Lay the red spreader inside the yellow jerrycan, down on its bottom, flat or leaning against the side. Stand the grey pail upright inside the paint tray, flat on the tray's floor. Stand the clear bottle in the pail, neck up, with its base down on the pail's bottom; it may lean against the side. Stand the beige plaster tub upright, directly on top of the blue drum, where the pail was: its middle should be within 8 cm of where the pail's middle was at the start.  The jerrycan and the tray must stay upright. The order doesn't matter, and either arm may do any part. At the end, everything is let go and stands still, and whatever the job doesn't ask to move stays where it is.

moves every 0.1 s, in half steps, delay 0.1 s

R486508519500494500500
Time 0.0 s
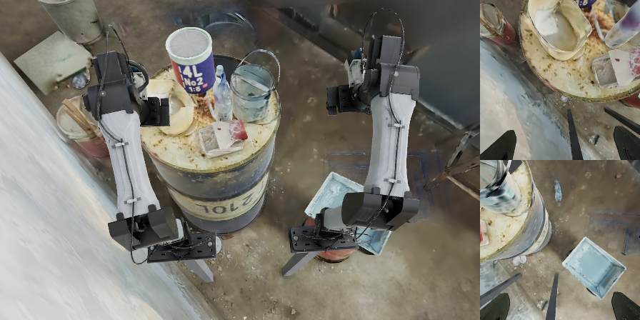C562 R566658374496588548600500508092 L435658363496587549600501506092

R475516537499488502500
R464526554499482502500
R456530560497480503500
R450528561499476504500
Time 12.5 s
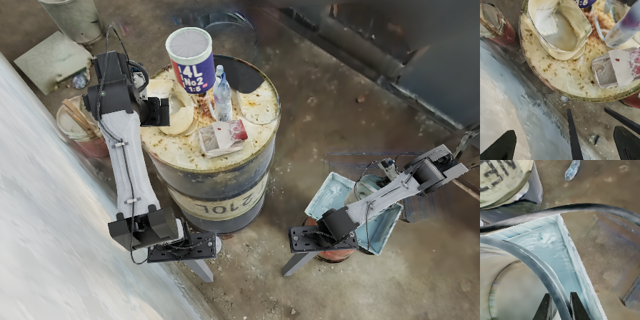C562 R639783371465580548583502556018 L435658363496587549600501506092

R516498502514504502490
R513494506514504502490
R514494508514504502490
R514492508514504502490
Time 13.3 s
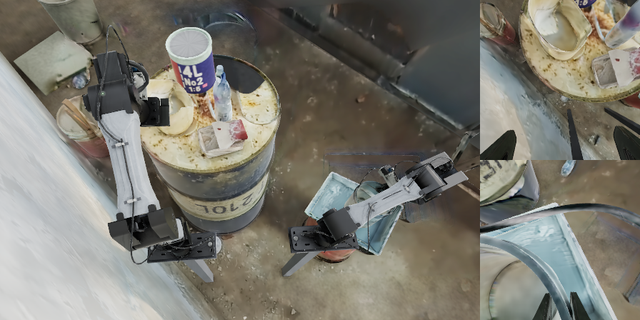C562 R640789367467580550585502553018 L435658363496587549600501506092

R511480513514502502490
R512476516514502502490
R512474516515502500490
R510474515514502502490
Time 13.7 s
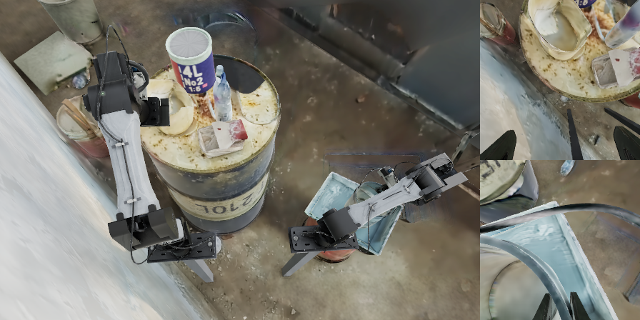C562 R641789367467580550585502553018 L435658363496587549600501506092

R510476515514502502490
R509476513512502501490
R507480510508500500490
R504486507
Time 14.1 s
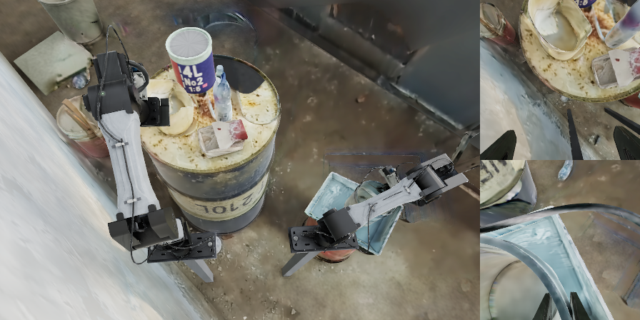C562 R641788368467578554585500552018 L435658363496587549600501506092

R505488505
R507490504
R507490504
R508492502
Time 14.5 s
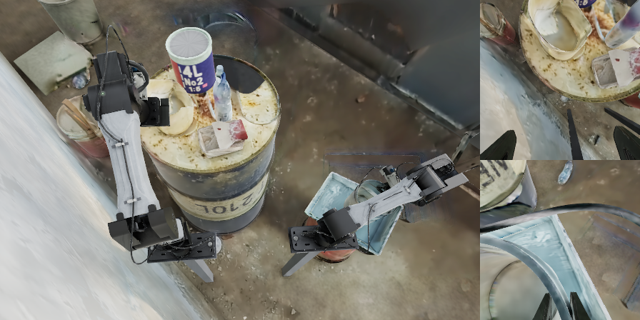C562 R641787369466577555585500552018 L435658363496587549600501506092

R506494502
R504494501
R506494502
R504494501
R504494501
R504494501
R504494501
R502496501
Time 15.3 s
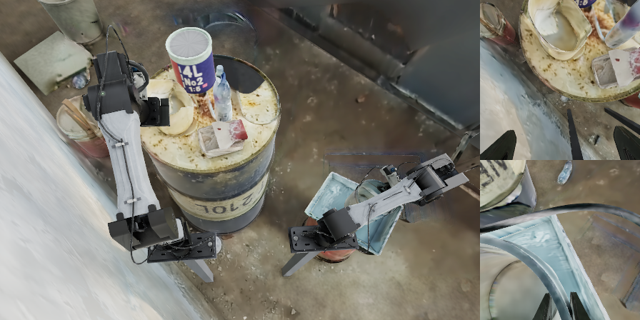C562 R642787369467577555585500552018 L435658363496587549600501506092

hold
hold
R498504499
R498504499
R499502498
R499502498
R498502499
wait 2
R498524499
R498544499
R498568499
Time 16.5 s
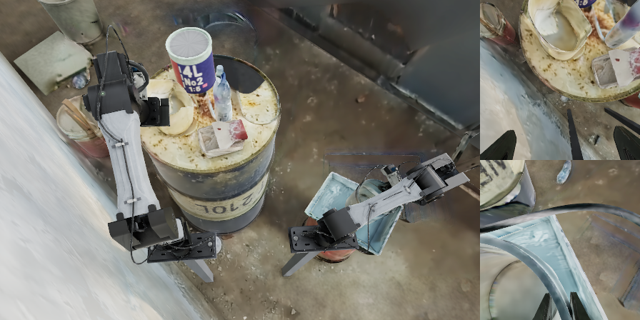C562 R643786370468577555585498552018 L435658363496587549600501506092

R488594497
R474608489498500508490
R468610487495500509490
R474590489498500508490
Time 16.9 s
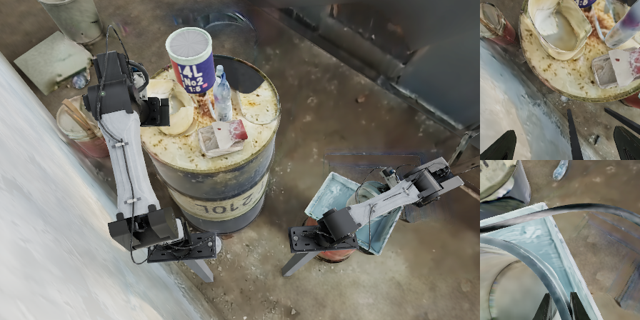C562 R644797370468577555585497552018 L435658363496587549600501506092

R483574493
R485564496
R483562493
R477552492
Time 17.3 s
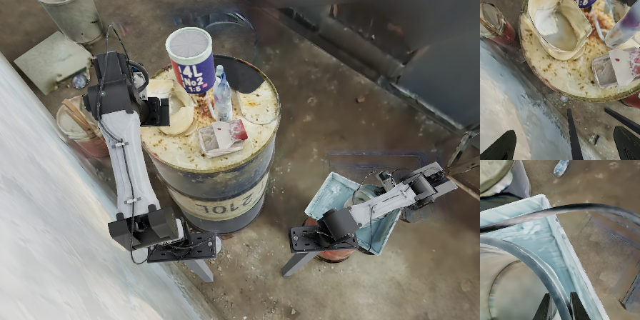C562 R645804370469577555585497552018 L435658363496587549600501506092

R474544490498500506490
R476538491
R477536492
R476536491
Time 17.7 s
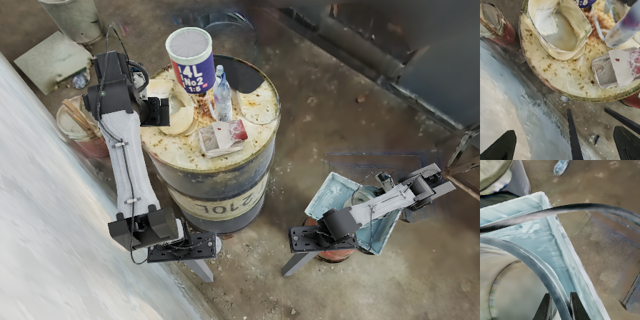C562 R645805370469577555585497552018 L435658363496587549600501506092

R476534491
R476530491498500506490
R483518493
R494506498499500502524
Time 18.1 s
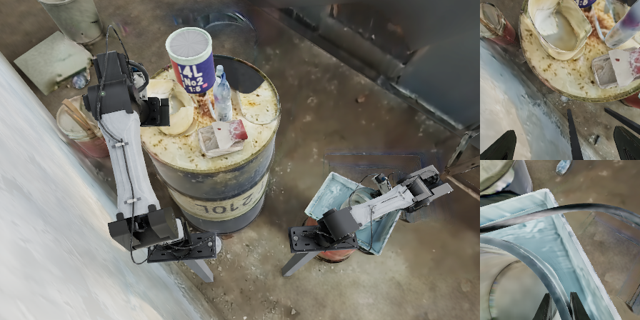C562 R642809369467577554585499552018 L435658363496587549600501506092

R498502499500500500524
R498502499500500500518
R499504498
R507480481
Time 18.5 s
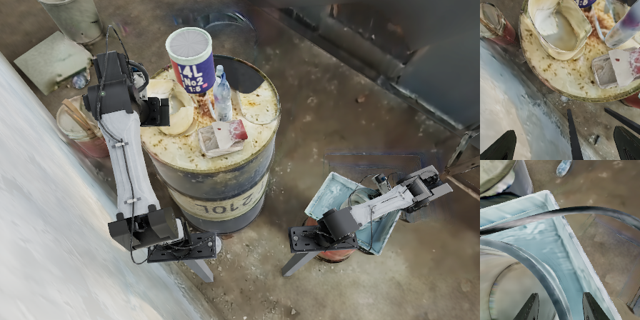C562 R642808369467577555585499552041 L435658363496587549600501506092

R516458467
R523422448
R536388438
R520364458502492492500
R491360479503488490500
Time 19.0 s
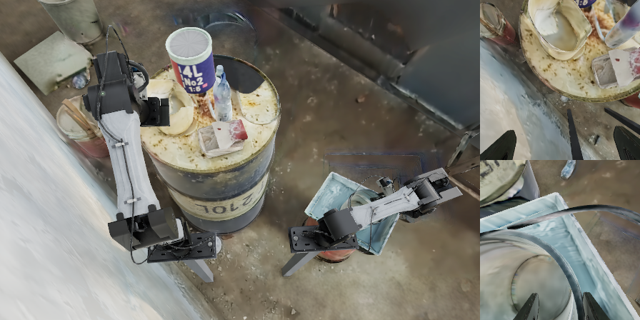C562 R642796360464575555586504550041 L435658363496587549600501506092

R452378499502484494500
R431394509501484498500
R422408519501484498500
R420412525501486498500
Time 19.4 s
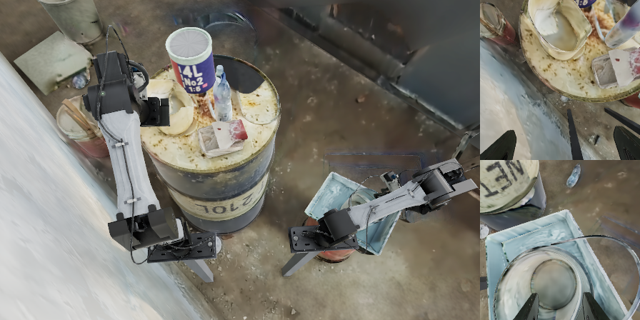C562 R632779360460575553583505556041 L435658363496587549600501506092

R426414527503488497500
R425414529502492499500
R425416529502494501505
R423418528501494502505
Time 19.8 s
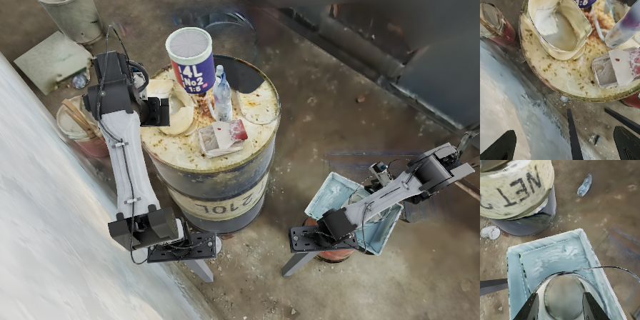C562 R617766365456574550578504563044 L435658363496587549600501506092

R423422528501496502505
R421424528501496502500
R420424527501496502500
R420424527501496502500
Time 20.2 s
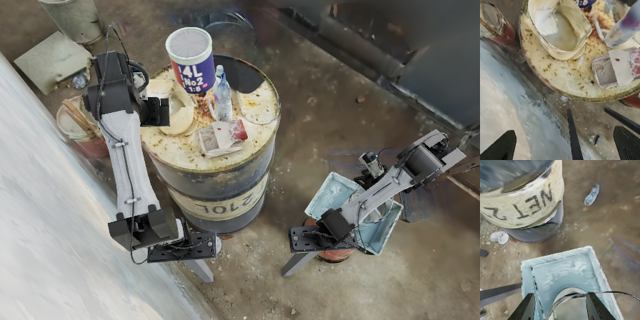C562 R604755370452573548575505566047 L435658363496587549600501506092

R420426527501498502505
R418428527501498504505
R416428524501498504505
R417430522501498504500
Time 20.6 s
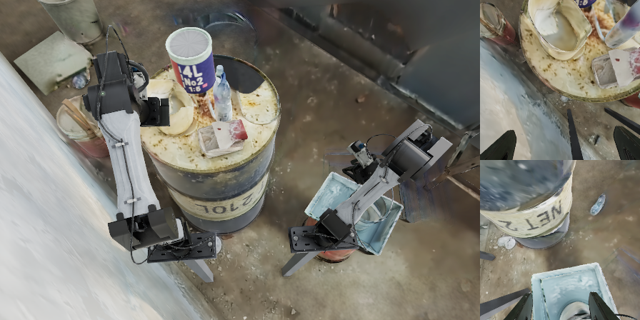C562 R593746374450573547572505569053 L435658363496587549600501506092

R417430522501498504500
R417432522500500506500
R415432522500500506505
R415434520500500506505
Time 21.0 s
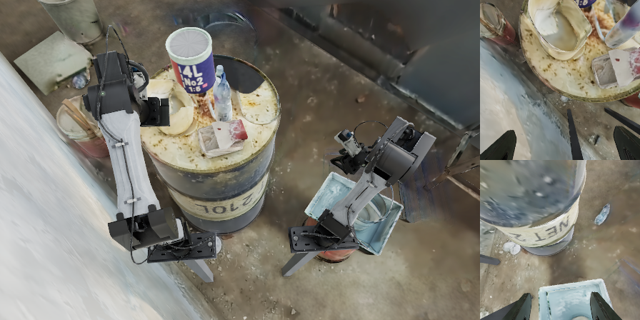C562 R579736379447572546569504572056 L435658363496587549600501506092

R415434520500500506505
R416436518498500508500
R414436517498502508500
R417438516498502508500
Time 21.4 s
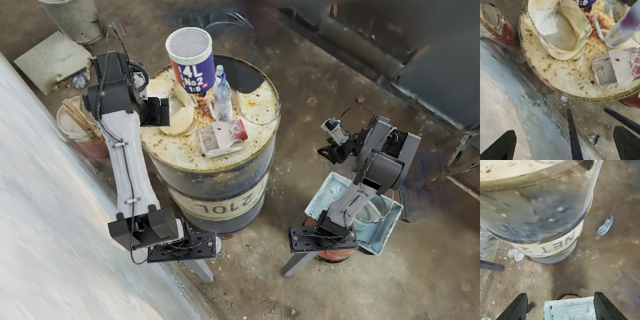C562 R565725384444570545566504575061 L435658363496587549600501506092

R418438516498502506505
R421440515498502506505
R424438520499502504505
R426434525
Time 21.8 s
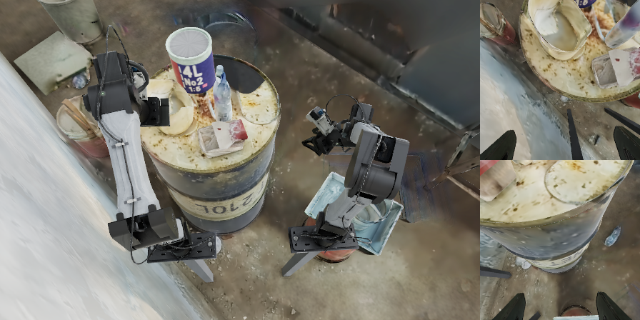C562 R550717386439567542562507578066 L435658363496587549600501506092

R431428532504504499500
R432424535506506500500
R431424537506506500505
R432424535506506500505
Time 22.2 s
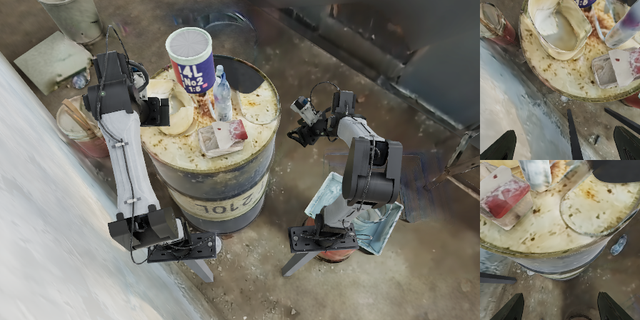C562 R537708390437566541560508580070 L435658363496587549600501506092

R430422534506506500500
R432422535508506500500
R430420534508506500500
R431424532508506500500
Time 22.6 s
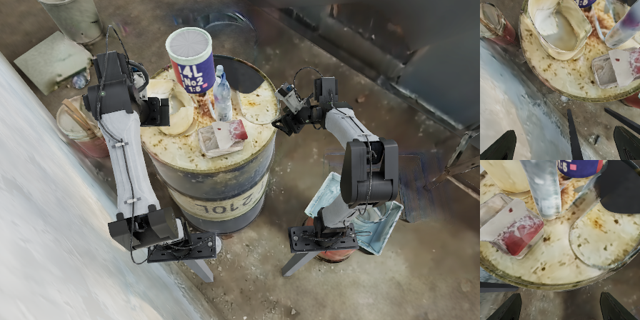C562 R521695396435563541557505582072 L435658363496587549600501506092

R431430532506506500500
R431438532502508499500
R431444532501508498500
R432444533502508499500
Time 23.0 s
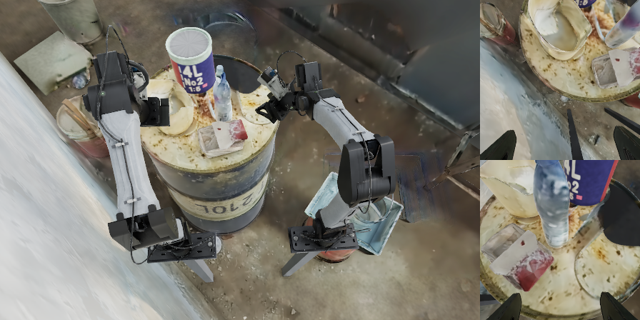C562 R509686400433562542555504583072 L435658363496587549600501506092

R432442533504508501500
R432440535506508502500
R437446530504508501500
R446452528504508499500
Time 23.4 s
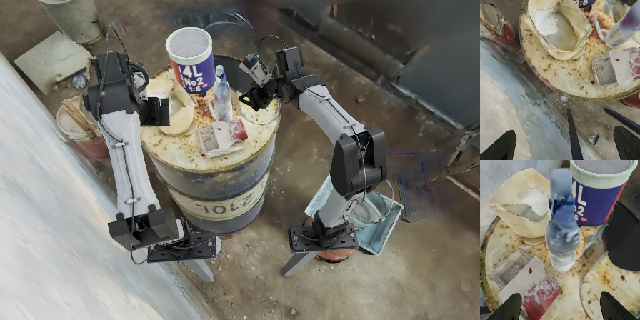C562 R494676404431559542554503584072 L435658363496587549600501506092

R471470521502508499500
R492482514503508497500
R504492509501508496500
R504494509503508497500
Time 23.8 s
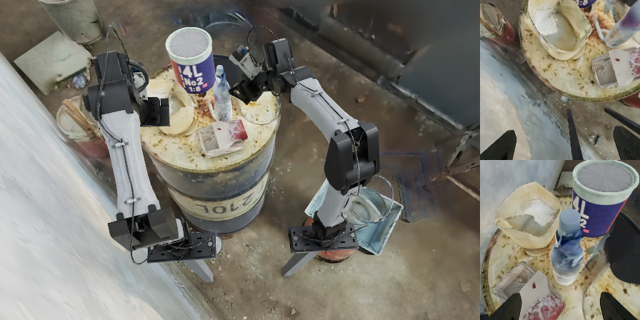C562 R492674406431559543555503584072 L435658363496587549600501506092

R504492509503506497500
R504492507503506497500
R503492505
R501496502
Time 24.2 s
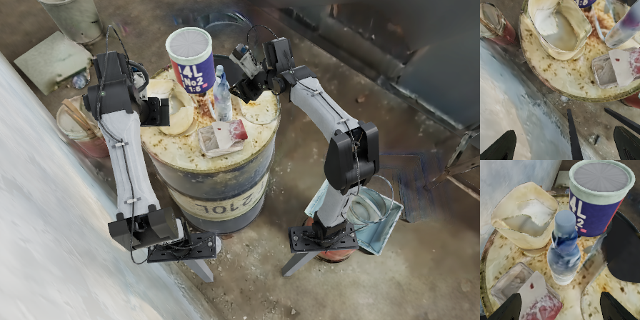C562 R492673407433559545556502583072 L435658363496587549600501506092

hold
hold
hold
hold
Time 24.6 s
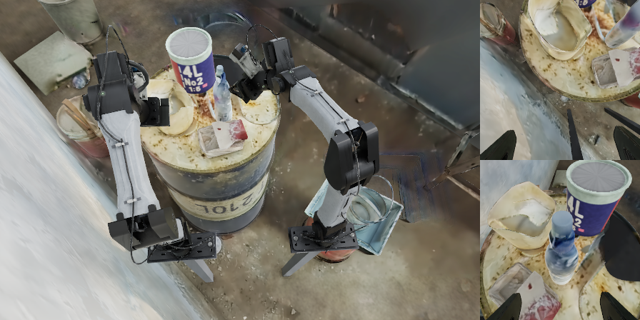C562 R492673407434560546557501582072 L435658363496587549600501506092

hold
R484504512
R468512524
R454526537
R451536542
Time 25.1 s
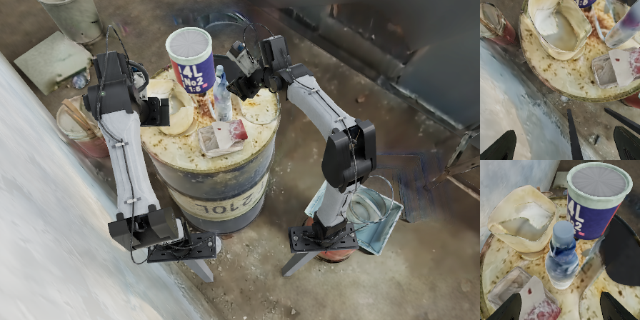C562 R487675410433559545556501583072 L435658363496587549600501506092

R456534539
R459528536
R464522531
R467522528
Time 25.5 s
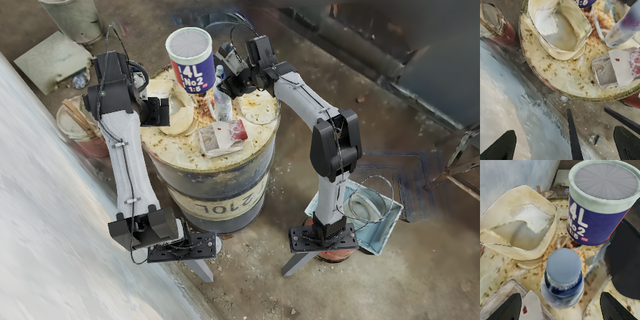C562 R480679415433560545556501583072 L435658363496587549600501506092

R480516519500502500495
R492510512500502500495
R497504510501502502487
R498502508501502502490
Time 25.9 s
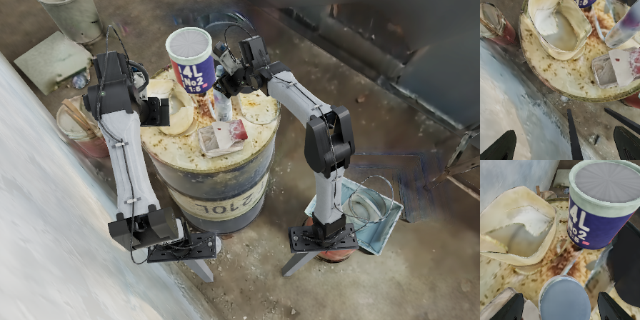C562 R478680417433559545557501582060 L435658363496587549600501506092

R498506506500502500486
R499508504500500500490
R499508504500500500460
R499508504500500500460
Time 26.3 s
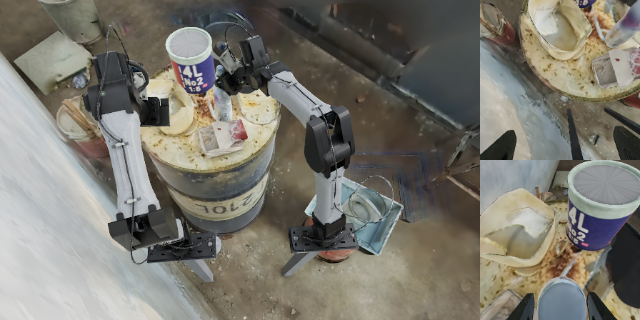C562 R478680417434559545557501582035 L435658363496587549600501506092

R499508504500500500466
R499508504500500500467
R499478504500500500467
R502450507
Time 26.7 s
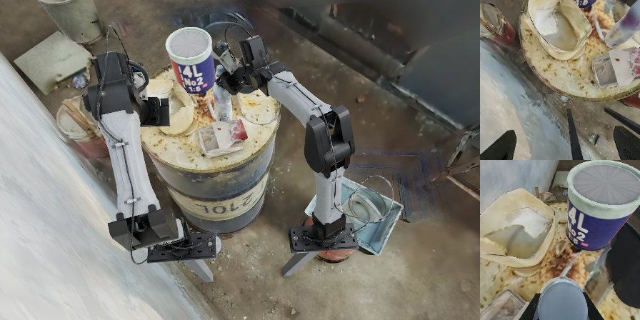C562 R478680418434560545557502582034 L435658363496587549600501506092

R522430517504500501490
R540412526512500503490
R542408528517500507490
R561414528517500505490
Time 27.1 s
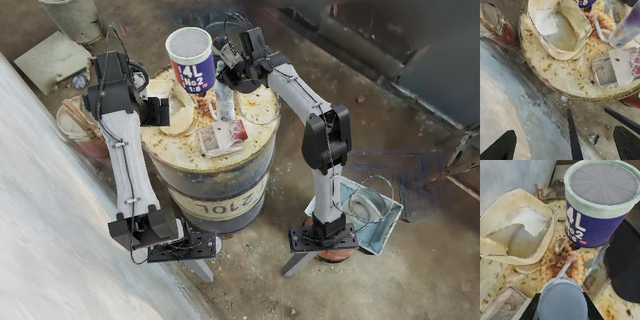C562 R481674420436561546559502581034 L435658363496587549600501506092

R572428518512498503490
R554440507510496503490
R556436499511496505490
R562436488509494507490
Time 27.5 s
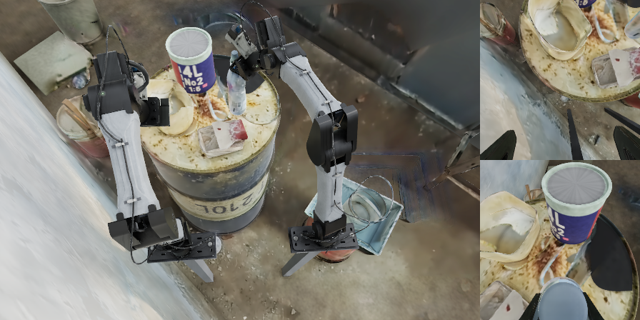C562 R491672424438563548562501579034 L435658363496587549600501506092

R576436474506494508490
R588428469510496507490
R589426457514496508490
R584432445512496508490
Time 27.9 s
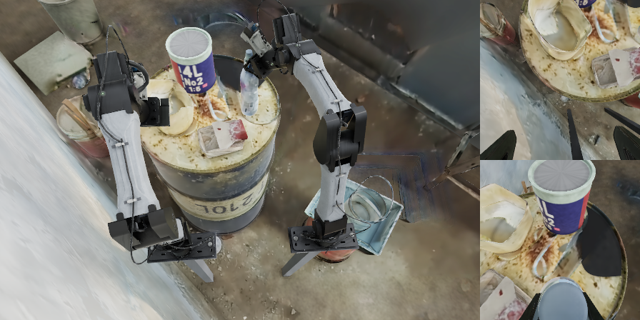C562 R506671424439564548564504576034 L435658363496587549600501506092

R577442441512494508490
R577452443510496507490
R575460440511496505490
R575464440511496505490
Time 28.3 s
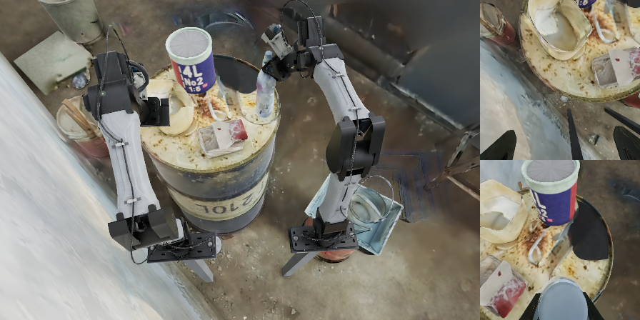C562 R520670418441563550567505574034 L435658363496587549600501506092

R573466440511496505490
R571466439511494505490
R570472437512494503490
R566478437513494504490
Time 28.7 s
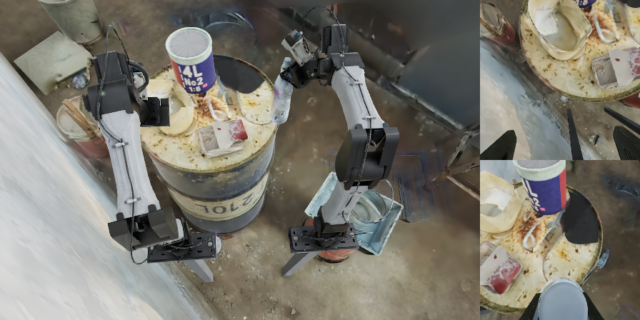C562 R532671413442563551569505572034 L435658363496587549600501506092

R564484437513496504490
R561488438512496503490
R559492440513496504490
R556496441513496506490
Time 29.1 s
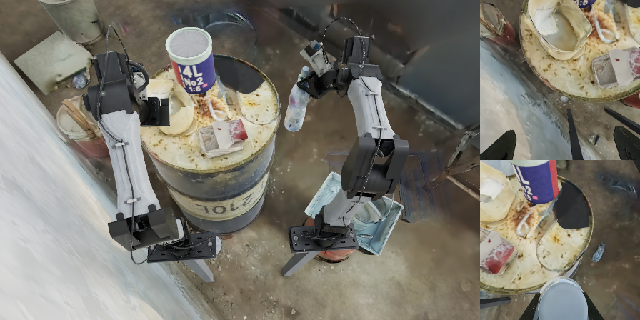C562 R545674407445563554572504569034 L435658363496587549600501506092

R554502441513496506490
R551504444513496506490
R549506445513496504490
R546506449515496504490
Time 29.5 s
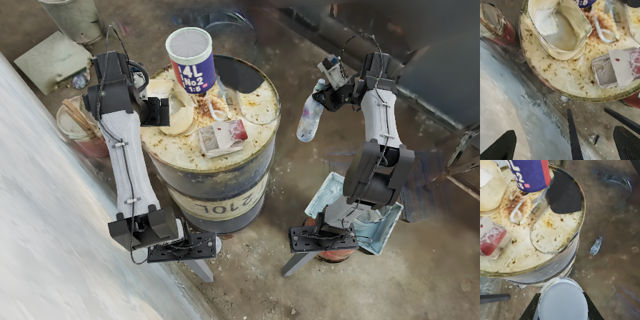C562 R557681400447564556575506565034 L435658363496587549600501506092

R544510448516496502490
R543512450516496502490
R543512450516496502490 L513516504499506512500
R543512452518496503490 L527532508499512525500
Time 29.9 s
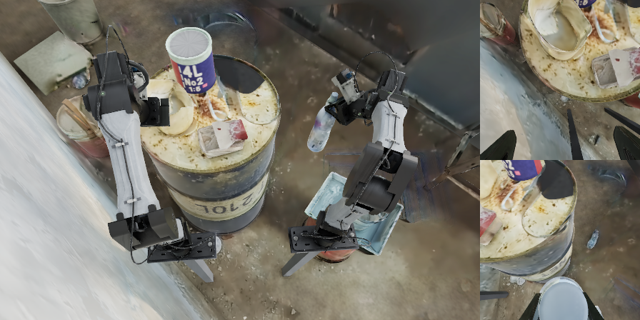C562 R570689393450564558579506561034 L437659364495587549600504503092

R542514454518498503490 L537546508498518535500
R540514455518498503490 L536548504498516543500
R539516457516498502490 L532548505500514546500
R539518457516500502490 L527550506501510548500
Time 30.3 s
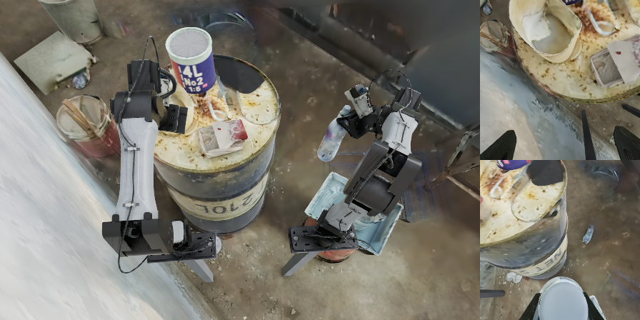C562 R579695388453563561581505558034 L446667366488586550597521488092

R541526460513500504490 L524548505503508549492
R541534460513500506490 L524546505504510551492
R540536461513500506490 L522544504507510550490
R540536461513502504490 L522542504509510550494
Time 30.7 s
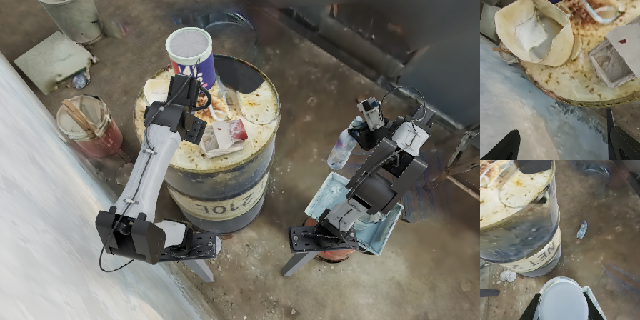C562 R589702381456563564584504553034 L454677368475581553587543476081

R539532463513502504490 L522540502511512549491
R539532463513502504490 L522540502513512549494
R539534463513504504490 L522542502514514547491
R539534463513504504490 L523542500515516548494
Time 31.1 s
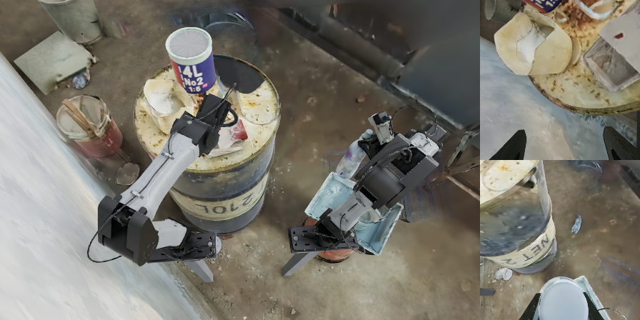C562 R599711376460563566587504548034 L461685369465571561573562470070

R539532465513506504490 L523542498515520548492
R539532465515506504490 L523542494515522548494
R538532467515506504490 L521540491515524548491
R538532467515506504490 L522540490515524548494
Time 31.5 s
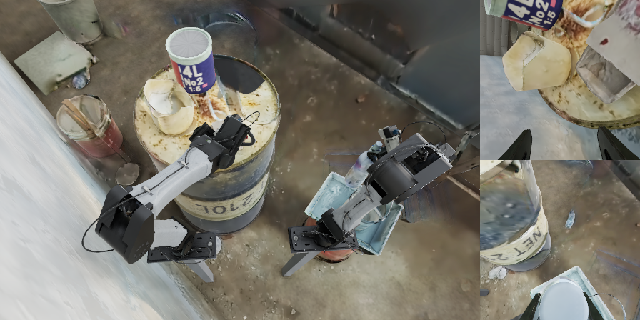C562 R609719369465563569590504543034 L469694369463557573555577468059

R542530470515508504490 L523540486514526547493
R546526471516508502490 L521540483514528547500
R551522473516508501490 L520538481514530546500
R557518477518508497490 L517536478512532545500
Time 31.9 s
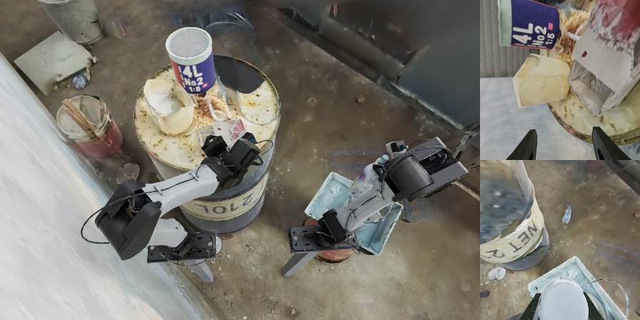C562 R617731362468563571593507536034 L476702367470541586534589470053

R543500489518506495490 L504526480504522538500
R536496491518506497490 L502522480502520536500
R533494495515506498490 L506516485505520526500
R534498491515506498490 L509518484506520524500
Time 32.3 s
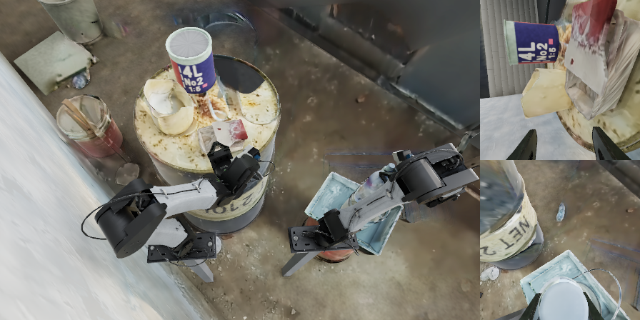C562 R623735359471563572594505533034 L478705365476534591520593470053

R529494494515504498490 L504516485502516523500
R524490496515504498490 L504514487501514519500
R521488498515504498490 L501512488501512517500
R519486499515504498490 L503512490501512513500
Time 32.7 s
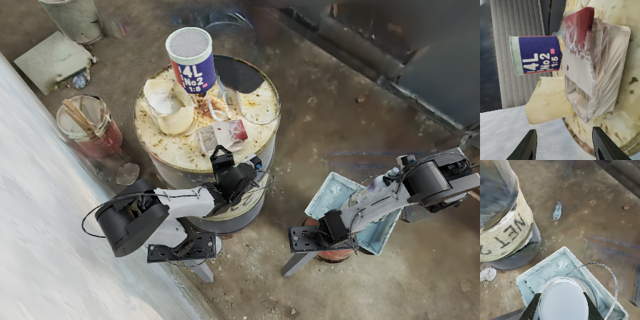C562 R627738357473563573595505531034 L480707363481531593511595471053

R519486499515504500490 L503514490501510513500
R516484501515504498490 L507514491499510510500
R516484501515504498490 L507516490499512510500
R515484500515502500490 L507514490500512508500
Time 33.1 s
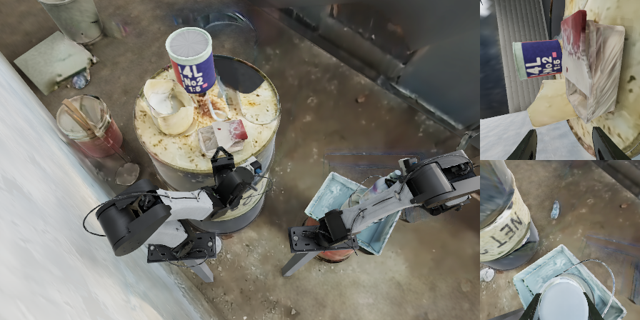C562 R629740356475563574596504529034 L480708362485528595505596473053

R510482501515502500490 L507514491498510508500
R509476505515502498490 L506512493496506505500
R505474505515502500490 L505510495
R503474505515500500490 L505508497
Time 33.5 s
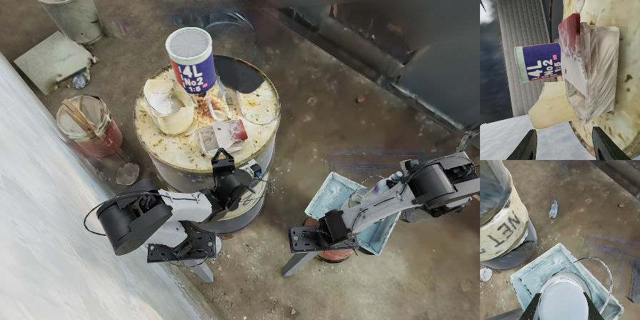C562 R630741356475563574596504529034 L480708362486528595502596472053

R505474505515500500490 L503508497
R504474507515502500490 L503508497
R502476507513502499490 L503506497
R498480506510500501490 L503506497
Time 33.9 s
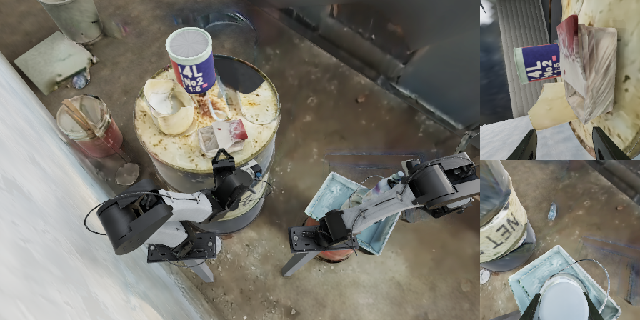C562 R631739356476560576596503528034 L481709362487528595502596472053

R499484504506500500490 L501504498
R499488502
R502492501
R500494500
